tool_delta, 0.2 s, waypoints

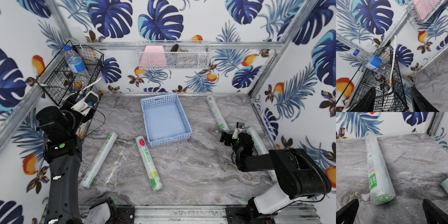R 369 746 453, 10 40 91, 99 4 -13, 94. L -336 433 426, 0 4 100, 62 79 -3, 52. Camera 808, 0 78 63, 100 0 0

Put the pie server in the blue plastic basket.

L505505500494503506499
